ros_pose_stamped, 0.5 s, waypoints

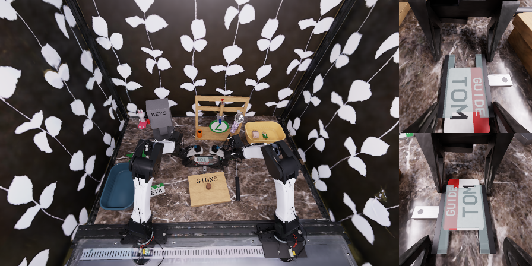R 378 -23 14, 5 82 -57, 100 -6 1, 87. L 379 65 15, -3 -80 -60, -100 4 -2, 69. Camera -131 74 873, 64 -2 -77, -1 -100 1
right_pose: {position: {x: 0.3776, y: -0.0228, z: 0.0140}, orientation: {x: -0.645, y: -0.608, z: -0.339, w: 0.315}}
right_gripper: {position: 0.0870}
left_pose: {position: {x: 0.3790, y: 0.0651, z: 0.0152}, orientation: {x: 0.616, y: -0.649, z: 0.314, w: 0.317}}
left_gripper: {position: 0.0692}

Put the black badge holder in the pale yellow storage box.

right_pose: {position: {x: 0.3770, y: -0.0218, z: 0.0134}, orientation: {x: -0.645, y: -0.609, z: -0.338, w: 0.316}}
right_gripper: {position: 0.0577}
left_pose: {position: {x: 0.3793, y: 0.0652, z: 0.0152}, orientation: {x: 0.617, y: -0.648, z: 0.311, w: 0.320}}
left_gripper: {position: 0.0842}
